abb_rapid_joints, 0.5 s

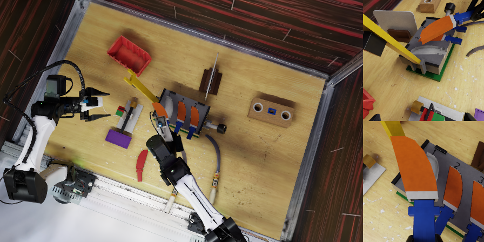R joints 55 84 62 -26 23 15, 275 -16 185, 67 29 -69, 49 -86 11, 18. L joints 12 71 54 -44 60 69, 288 219 226, 41 -79 -44, -91 -38 -16, 71. Camera 69 -144 1469, 20 7 -98, 33 -94 0
T_ROB_R: MoveAbsJ [55.2,84.0,61.8,-26.1,22.7,14.6], vmax, fine, tool0;
T_ROB_R: g_MoveTo 17.9;
T_ROB_L: MoveAbsJ [11.8,71.5,53.9,-44.1,59.9,68.8], vmax, fine, tool0;
T_ROB_L: g_MoveTo 70.5;

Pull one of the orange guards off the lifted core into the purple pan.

T_ROB_R: MoveAbsJ [53.3,91.1,77.4,-38.9,-4.5,-24.3], vmax, fine, tool0;
T_ROB_R: g_MoveTo 0.0;
T_ROB_L: MoveAbsJ [10.9,83.6,55.6,-70.6,70.8,106.0], vmax, fine, tool0;
T_ROB_L: g_MoveTo 71.9;
